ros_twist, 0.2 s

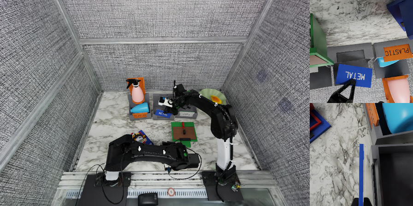R 390 -8 137, 5 66 -75, 100 -10 -2, 4. L 156 3 150, 77 18 -60, -9 98 18, 25. Camera -156 56 856, 66 1 -75, -1 -100 -2

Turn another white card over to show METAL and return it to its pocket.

right_twist: {linear: {x: 0.011, y: -0.001, z: -0.022}, angular: {x: 0.04, y: -0.05, z: 0.08}}
right_gripper: {position: 0.000}
left_twist: {linear: {x: 0.000, y: 0.000, z: 0.000}, angular: {x: 0.00, y: 0.00, z: 0.00}}
left_gripper: {position: 0.025}
